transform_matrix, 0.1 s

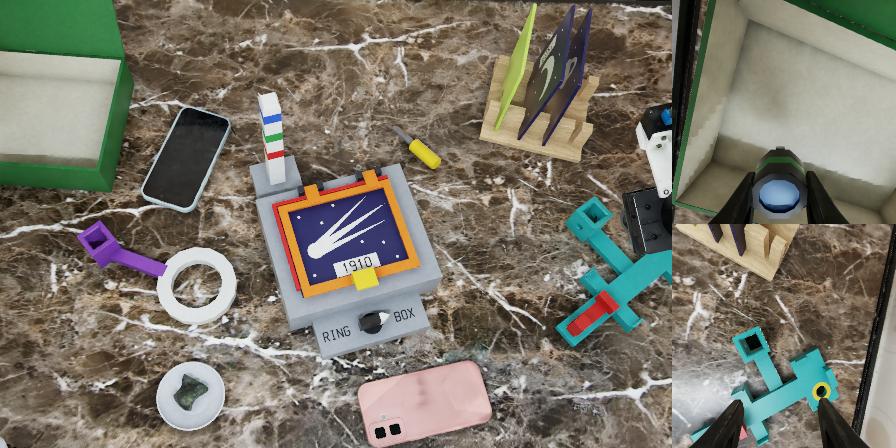R 335 -383 123, 42 -6 -90, 19 -97 16, 56. L 479 439 79, 18 6 -98, 29 -96 0, 36. Camera -3 7 850, 40 -3 -92, 0 -100 4
right matrix: 0.886 0.192 0.423 0.335 0.241 -0.968 -0.064 -0.383 0.397 0.159 -0.904 0.123; gripper: 0.056
left matrix: 0.940 0.289 0.182 0.479 0.283 -0.957 0.056 0.439 0.191 -0.001 -0.982 0.079; gripper: 0.036

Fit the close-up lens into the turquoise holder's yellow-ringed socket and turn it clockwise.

right matrix: 0.821 -0.185 0.540 0.341 -0.051 -0.966 -0.253 -0.366 0.569 0.180 -0.803 0.126; gripper: 0.055
left matrix: 0.938 0.219 0.267 0.453 0.237 -0.971 -0.038 0.400 0.251 0.099 -0.963 0.143; gripper: 0.000
